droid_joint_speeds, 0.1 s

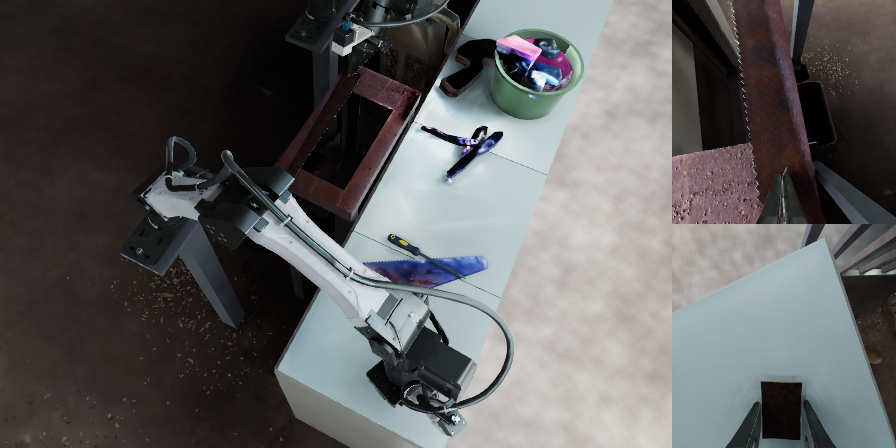R joints -8 142 120 -55 4 15, 528 -396 15, 22 -10 -97, -41 -91 0, 27. L joints -20 77 35 -42 36 79, 162 146 54, -11 -59 -80, -98 19 0, 0. Camera 479 -577 876, -20 41 -89, 89 45 1

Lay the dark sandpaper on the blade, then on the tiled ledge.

[0.01, -0.03, 0.42, -0.54, 0.00, -0.01, 0.78, 0.00, 0.00, 0.00, 0.00, 0.00, 0.00, 1.00]
